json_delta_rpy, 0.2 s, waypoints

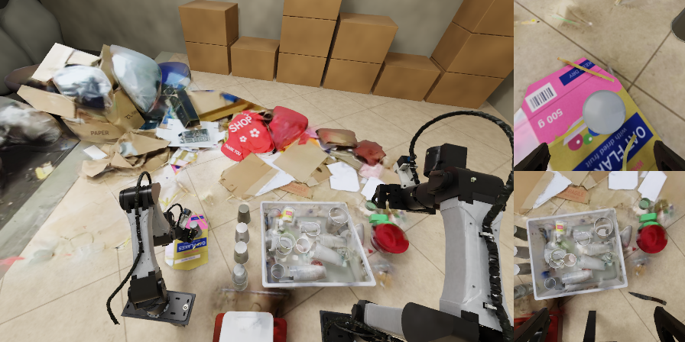R 275 -357 614, 48 -2 -88, -1 -100 1, 93. L 359 379 115, 60 -18 -78, -28 -96 0, 93. Camera -114 11 1104, 68 5 -73, 11 -99 3

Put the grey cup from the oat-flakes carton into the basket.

{"left": {"position": {"x": 12.7, "y": -5.7, "z": -14.5}, "rotation": {"roll": 0.1, "pitch": 0.5, "yaw": 0.6}}}
